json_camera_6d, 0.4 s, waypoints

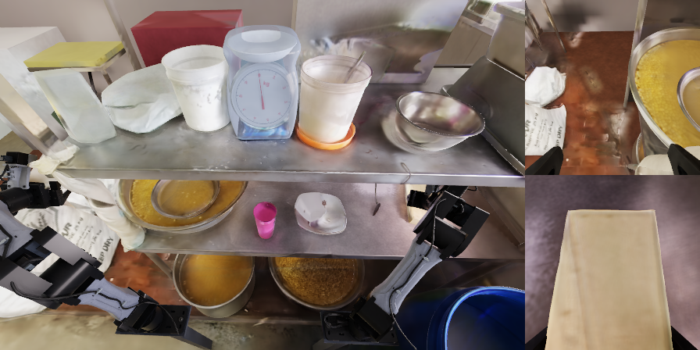R 662 103 938, 24 -1 97, 95 23 -23, 76. L -607 32 649, 4 -28 96, 100 1 -4, 92. Camera 810, -3 -67 -74
{"right": {"position": [0.662, 0.103, 0.938], "rotation": [0.219, -0.973, -0.067, 0.946, 0.228, -0.232], "gripper": 0.076}, "left": {"position": [-0.607, 0.032, 0.649], "rotation": [0.001, -0.961, -0.277, 0.999, 0.011, -0.036], "gripper": 0.092}}

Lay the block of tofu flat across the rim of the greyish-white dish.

{"right": {"position": [0.662, 0.100, 0.934], "rotation": [0.217, -0.973, -0.073, 0.946, 0.228, -0.232], "gripper": 0.074}, "left": {"position": [-0.607, 0.031, 0.649], "rotation": [0.001, -0.961, -0.278, 0.999, 0.011, -0.037], "gripper": 0.092}}
